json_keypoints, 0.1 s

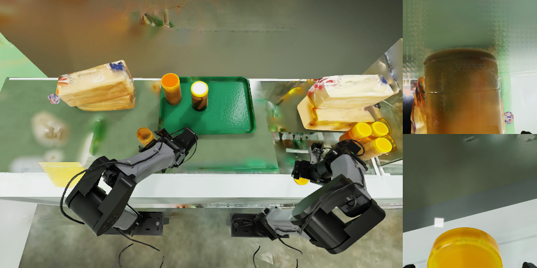R 178 -415 25, 2 -1 -100, -26 -97 1, 82. L 297 195 69, 52 66 -54, -77 64 4, 79. Camera 19 -2 813, 39 -1 -92, 2 -100 2
{"right": {"points": [176.1, -413.5, 145.4, 191.3, -365.7, 25.1, 164.7, -464.3, 25.9]}, "left": {"points": [234.7, 115.7, 134.8, 258.6, 226.4, 71.5, 334.7, 163.7, 67.4]}}

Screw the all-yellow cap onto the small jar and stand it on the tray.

{"right": {"points": [177.6, -413.1, 133.0, 189.9, -362.9, 13.2, 163.3, -462.2, 12.9]}, "left": {"points": [243.7, 121.5, 131.8, 269.9, 230.8, 67.0, 345.5, 167.7, 66.1]}}
